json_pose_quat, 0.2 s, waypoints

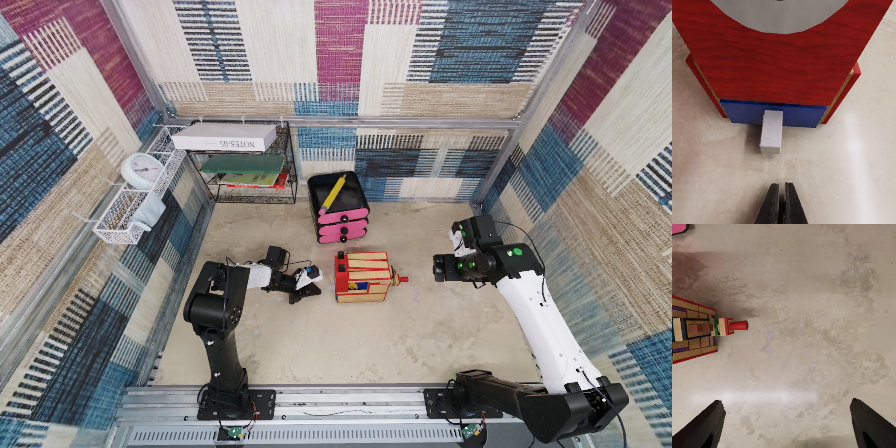R 279 -275 232, 42 0 -91, 0 -100 0, 89. L 321 101 16, 3 -83 -56, -100 -8 6, 3. Camera -105 47 911, 63 -1 -78, -1 -100 1
{"right": {"position": [0.279, -0.275, 0.232], "rotation": [0.002, 0.977, 0.000, 0.215], "gripper": 0.089}, "left": {"position": [0.321, 0.101, 0.016], "rotation": [0.337, 0.657, -0.590, 0.327], "gripper": 0.003}}

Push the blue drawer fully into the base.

{"right": {"position": [0.279, -0.274, 0.232]}, "left": {"position": [0.326, 0.103, 0.029], "rotation": [0.325, 0.641, -0.605, 0.343], "gripper": 0.002}}
